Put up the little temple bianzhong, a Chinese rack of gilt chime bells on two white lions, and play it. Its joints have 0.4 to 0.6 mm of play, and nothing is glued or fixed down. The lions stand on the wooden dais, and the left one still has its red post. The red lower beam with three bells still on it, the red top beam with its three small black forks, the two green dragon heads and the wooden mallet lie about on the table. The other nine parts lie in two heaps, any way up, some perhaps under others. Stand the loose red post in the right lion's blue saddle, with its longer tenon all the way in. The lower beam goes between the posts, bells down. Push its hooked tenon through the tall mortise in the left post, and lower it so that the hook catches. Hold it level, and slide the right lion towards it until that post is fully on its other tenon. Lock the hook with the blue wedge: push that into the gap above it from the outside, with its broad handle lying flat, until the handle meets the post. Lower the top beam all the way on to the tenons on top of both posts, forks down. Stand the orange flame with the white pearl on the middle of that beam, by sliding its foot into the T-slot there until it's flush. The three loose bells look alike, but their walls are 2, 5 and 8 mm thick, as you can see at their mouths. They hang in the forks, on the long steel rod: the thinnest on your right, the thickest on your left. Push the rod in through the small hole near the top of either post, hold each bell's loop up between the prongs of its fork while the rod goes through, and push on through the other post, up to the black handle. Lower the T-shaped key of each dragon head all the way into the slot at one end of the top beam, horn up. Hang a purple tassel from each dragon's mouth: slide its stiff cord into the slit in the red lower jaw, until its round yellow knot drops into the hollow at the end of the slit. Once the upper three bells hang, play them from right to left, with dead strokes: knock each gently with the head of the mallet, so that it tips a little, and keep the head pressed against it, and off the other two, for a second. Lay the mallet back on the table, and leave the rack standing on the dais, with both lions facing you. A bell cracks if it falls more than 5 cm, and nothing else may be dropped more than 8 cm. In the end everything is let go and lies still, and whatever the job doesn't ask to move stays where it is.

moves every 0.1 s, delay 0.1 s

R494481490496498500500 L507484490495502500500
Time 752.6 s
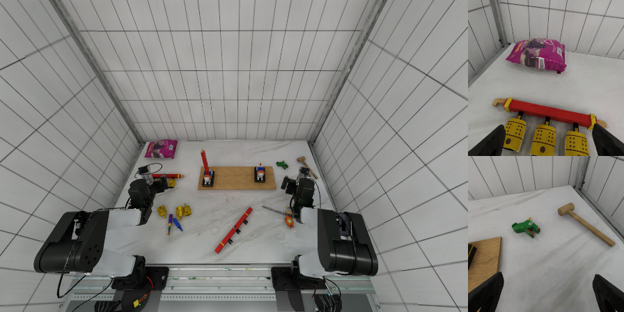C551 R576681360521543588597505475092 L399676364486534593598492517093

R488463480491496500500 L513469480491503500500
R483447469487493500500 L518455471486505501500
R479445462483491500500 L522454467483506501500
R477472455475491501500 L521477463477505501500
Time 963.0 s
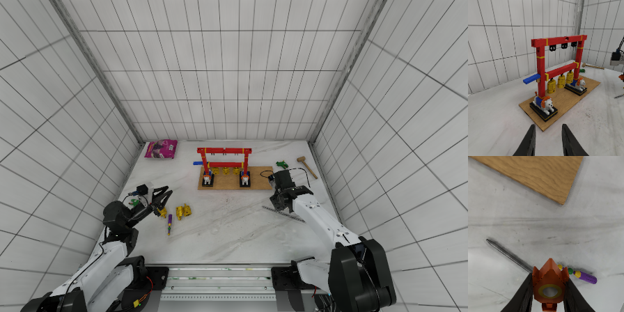C551 R550682335513589543589470534029 L431653333567504574574499433029

R488481535523502496490
R488482531521502497490
R482476534524502498490
R479472537527503499490
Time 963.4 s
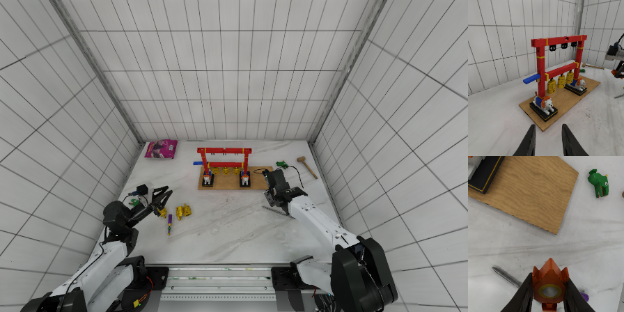C551 R544676343514579560587461530030 L431653333567504574574499433029

R469465540530503501490
R466461541532503503490
R463458540532505506490
R461453539533505508490
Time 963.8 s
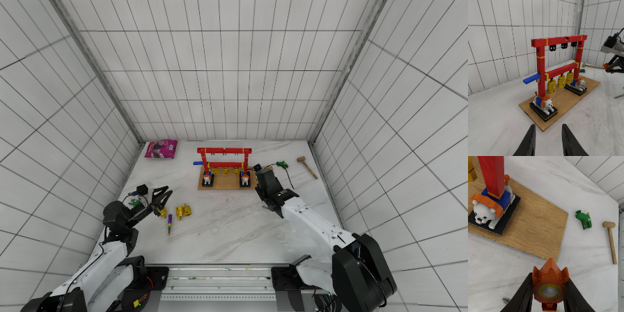C551 R531667351511562578587456523030 L431653333567504574574499433030

R457447537533506511490
R455442535534507514490
R453441530533507517490
R452442525532507519490
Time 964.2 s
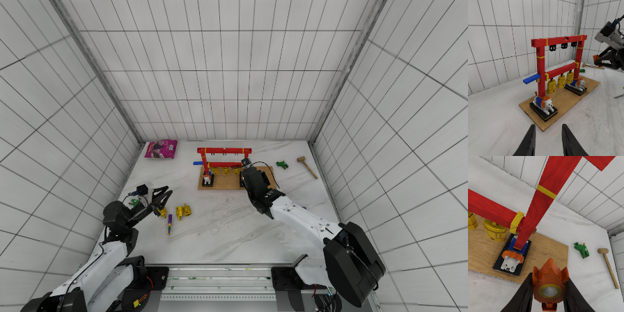C551 R517657358506544590590459515029 L431653333567504574574499433030

R453444518530508521490
R453445513529508523490
R455447506527508525490
R457449501526508527490
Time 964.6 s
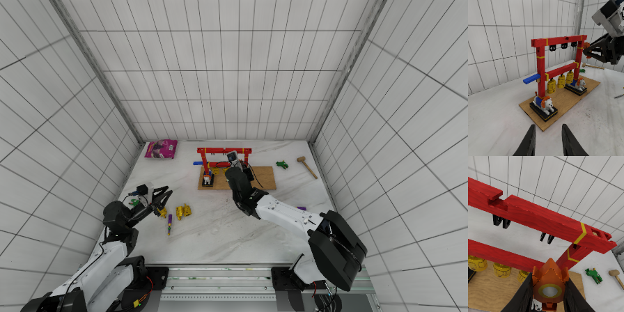C551 R499644361500523597595471506029 L431653333567504574574499433030

R466457500522508526490
R476464501518507523490
R486472502514507520490
R494478508511507516490
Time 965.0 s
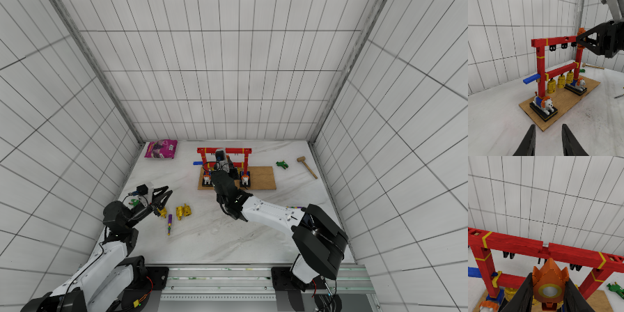C551 R487634360500506600599488501029 L431653333567504574574499433030

R497484512509506513490
R499489513507505511490
R501493513505504508490
R503495513504504507490
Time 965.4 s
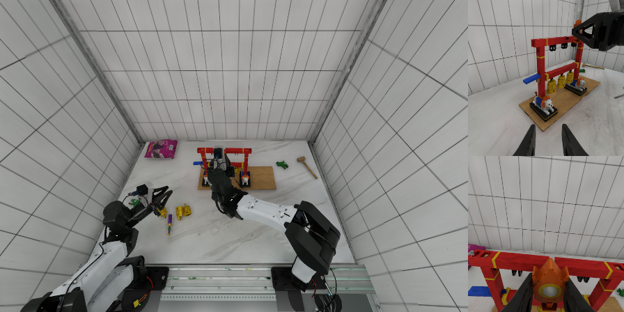C551 R485632362501503600600494499030 L431653333567504574574499433030

R505496514504504506490
R505497515504503506490
R504498514503502505490
R502498511503502505490
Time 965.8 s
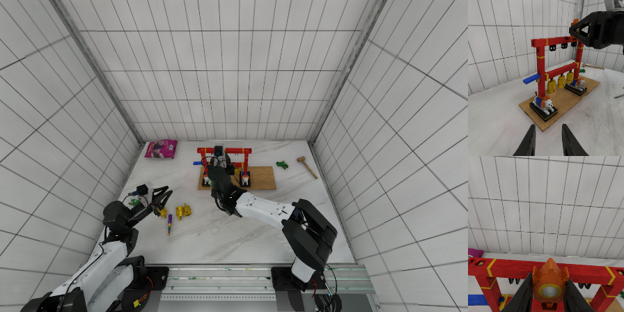C551 R486631365503502600600495497030 L431653333567504574574499433030

R501497508503502505490
R501499506503502504490
R502500506503502504490
R501500505503501504490
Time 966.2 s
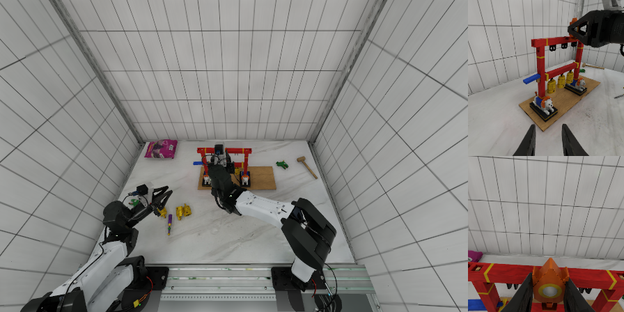C551 R486631366503502600600495497030 L431653333567504574574499433030

R502500505503501504490
R502500505502501504490
R502499503502501503490
R501498501
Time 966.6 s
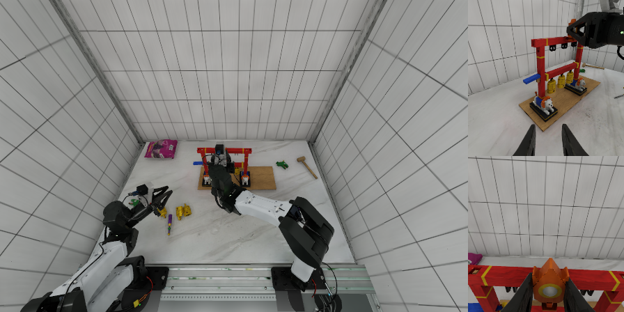C551 R486631367504500600600498496030 L431653333567504574574499433030

R500498500
hold
hold
hold
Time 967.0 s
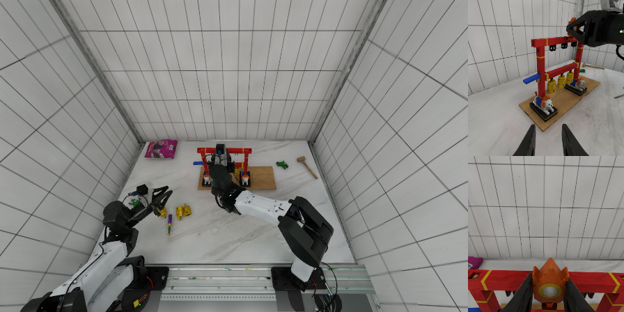C551 R486630367504499600600500496030 L431653333567504574574499433030

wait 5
R500502501
R501502503
R501503504
R502502505
R501502504
R500500502
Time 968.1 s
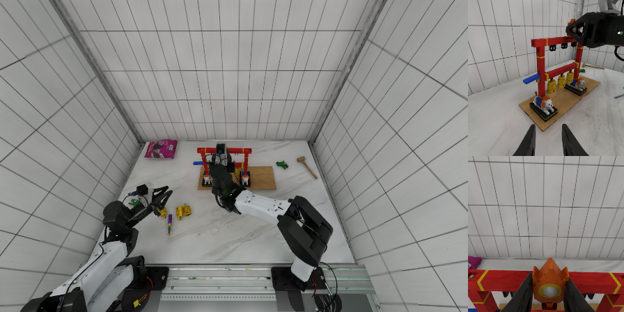C551 R487631368504499600600499496030 L431653333567504574574499433030

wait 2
R499499502
R500499502
R500499503
R500499503
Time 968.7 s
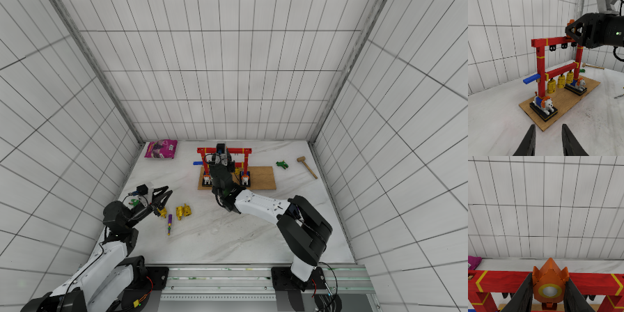C551 R487631369504499600600499496030 L431653333567504574574499433030

R500499503
R500500502
R500500502
R500500503
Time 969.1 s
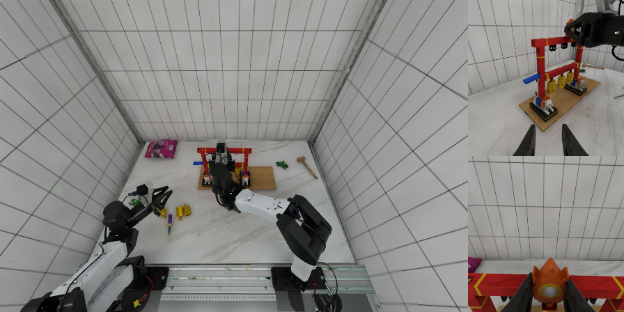C551 R487631369504499600600499496030 L431653333567504574574499433030

R500500503
R500501503
R500501502
R500501502
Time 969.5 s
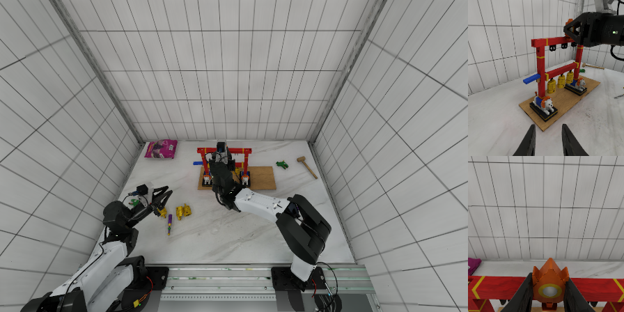C551 R487631370504499600600500496030 L431653333567504574574499433030

R500501503
R500501503
R500501502
hold
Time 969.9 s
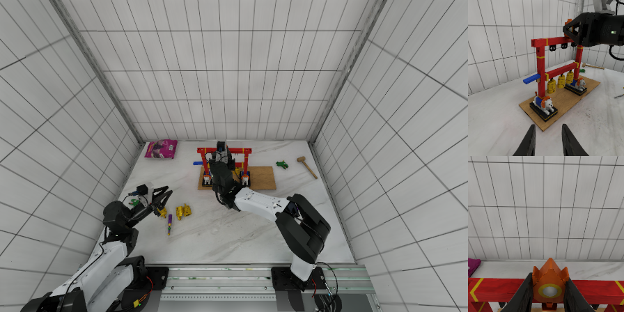C551 R487631371504499600600500496030 L431653333567504574574499433030

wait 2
R500501501
R500501503
R500501503
R500501504
R500501503
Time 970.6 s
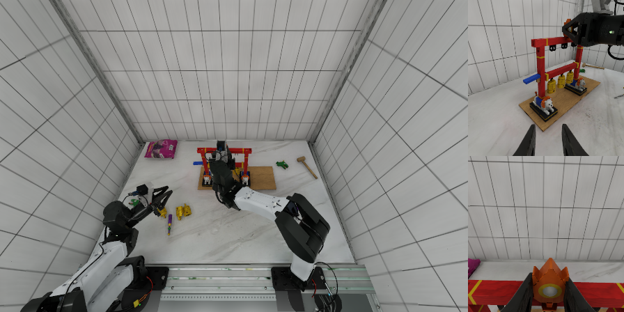C551 R487631371504499600600500496030 L431653333567504574574499433030

R500501504
R500501503
R500501503499500501490
R500501503
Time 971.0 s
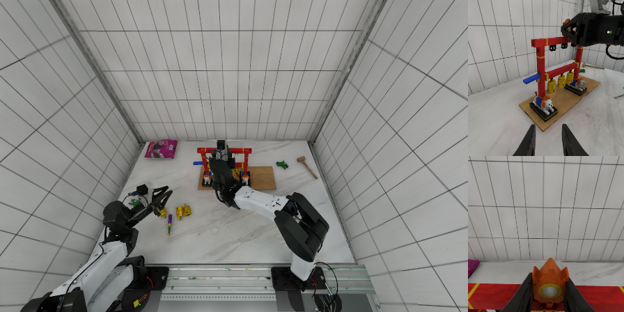C551 R487631373504499600600500496030 L431653333567504574574499433030

R500501503
R500501503
hold
hold
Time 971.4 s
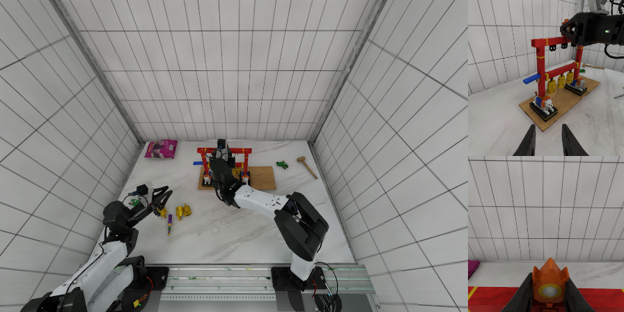C551 R487631373504500600600500496030 L431653333567504574574499433030

hold
hold
R500501500500499499525
R499501500500499499525
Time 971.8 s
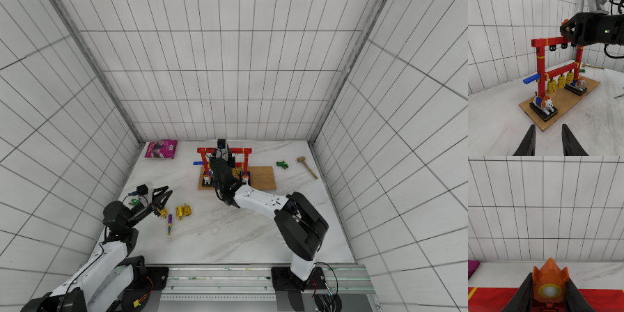C551 R487631373504500600600500496035 L431653333567504574574499433030

R500501500500500499519
hold
hold
hold
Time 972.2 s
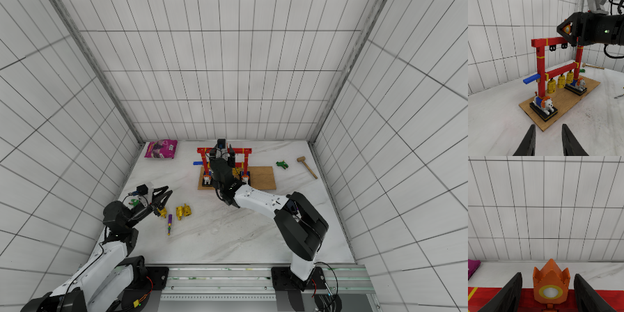C551 R487631374504500600600500496054 L431653333567504574574499433031

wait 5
R499500485 L495508512494496503509
R499499470 L490516524489492507509
R515495472500497500500 L487522529485490510514
R530484478500495500500 L486526528483490512509
R536479489501495501500 L488527519484492511505
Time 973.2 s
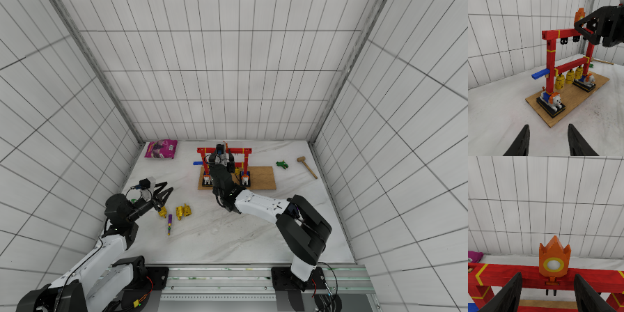C551 R488634367500502600600497500054 L428657340561516578579497439046

R541476497501494501500 L489526513485493512509
R539483498500491500500 L490526510485495512509
R539490498499488498500 L491527510485495513505
R539492494498487497500 L491527508485496513508
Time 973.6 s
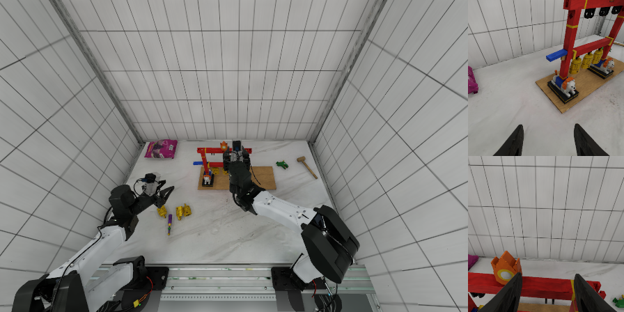C551 R506627368497501600600498503054 L425664344553535578583498445056

R537493490498485497500 L491526505485497514508
R534494486498484498500 L490525503485498514505
R532500482498483498500 L490524500485499514507
R530507479498482498500 L491524498485500514506
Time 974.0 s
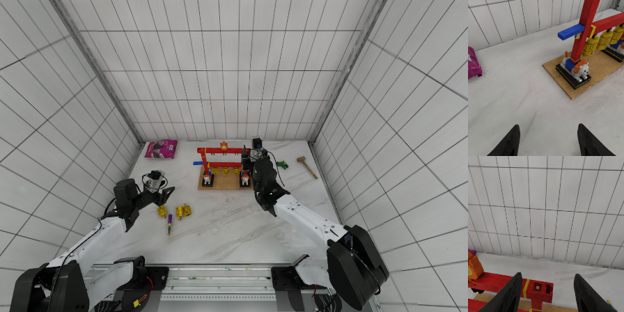C551 R521625366487502599599497513054 L422670346545551573585501447067

R528512476497481498500 L492524495485500514500
R524516473497480498500 L492522494485501514500
R520518471498479499500 L492521492484502514500
R517521469498478499500 L491520491484502514500
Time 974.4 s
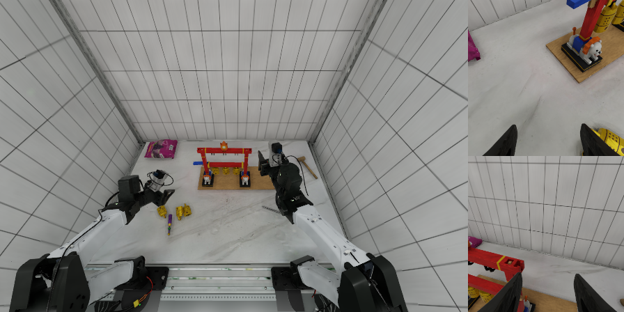C551 R534631360474505597597496526054 L419675345538566565584505446068

R513525468499478500500 L492519489484503513500
R510524467500478501500 L492519486484504513500
R507523465501478501500 L492518485484504513500
R500510474503482501500 L494514488488504510500
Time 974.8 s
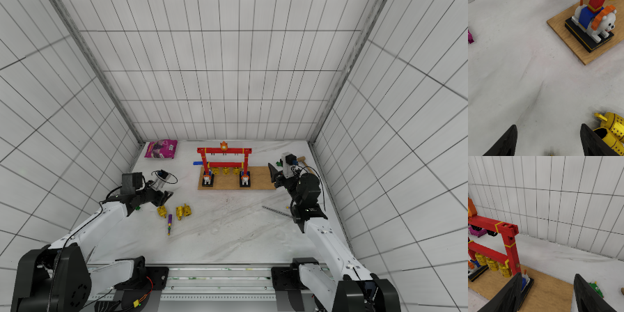C551 R542641353462510592593499538054 L417679344532576557582507444068

R498507472505482501500 L494512487488504510500
R499509469505482501500 L494511485487505510500
R506518463504482502500 L493511485485505511500
R501510471504485501500 L495509487488505509500
